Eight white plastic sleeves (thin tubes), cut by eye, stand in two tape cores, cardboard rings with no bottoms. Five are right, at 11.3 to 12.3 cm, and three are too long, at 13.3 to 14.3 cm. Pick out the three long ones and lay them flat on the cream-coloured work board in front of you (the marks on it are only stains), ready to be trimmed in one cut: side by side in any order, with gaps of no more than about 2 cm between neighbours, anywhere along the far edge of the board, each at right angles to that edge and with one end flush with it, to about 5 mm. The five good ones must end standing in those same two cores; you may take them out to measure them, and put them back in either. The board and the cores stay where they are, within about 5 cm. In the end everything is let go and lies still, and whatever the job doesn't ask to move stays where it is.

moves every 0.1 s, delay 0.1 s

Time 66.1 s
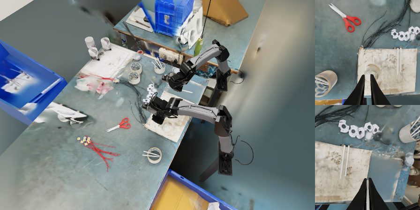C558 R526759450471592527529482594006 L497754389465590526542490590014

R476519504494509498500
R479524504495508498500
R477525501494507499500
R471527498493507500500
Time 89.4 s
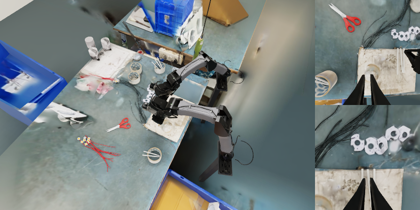C558 R505778440466593516544501590012 L497754389465590526542490590013

R500509497
R497505498
R496505499
R496505499
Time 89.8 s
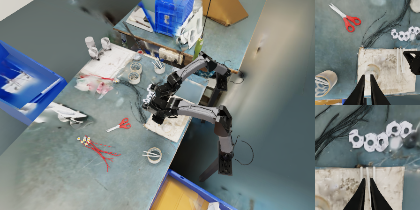C558 R507780440467593516544500590012 L497754389465590526542490590013

R496505499
R496505499
R496505499
R496505499
R497505500
R498503500
R498501500
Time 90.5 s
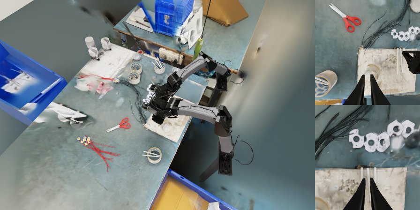C558 R506781440466593516544501590012 L497754389465590526542490590013

R498499500
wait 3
R500503501501500500500
R500507502501500499500
R501510502
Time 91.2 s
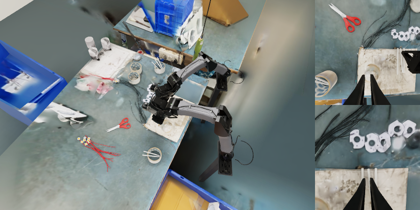C558 R506781439465592515544501590012 L497754389465590526542490590013

R501511502502500498500
R502514503502500497500
R502515503502500497500
R502515502502500497500
